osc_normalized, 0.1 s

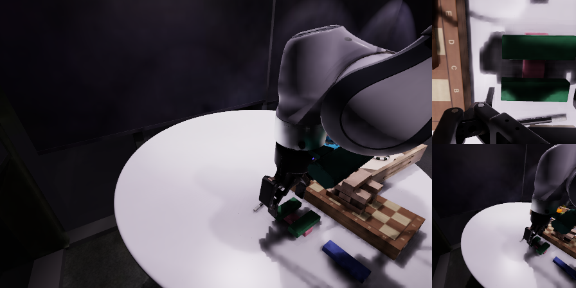R 491 274 30, -1 0 -100, -10 99 0, 87. Camera 257 557 387, 78 -38 -49, -46 -89 -4

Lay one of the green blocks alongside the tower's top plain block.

[0.000, 0.000, 0.000, 0.000, 0.000, 0.000, -1.00]
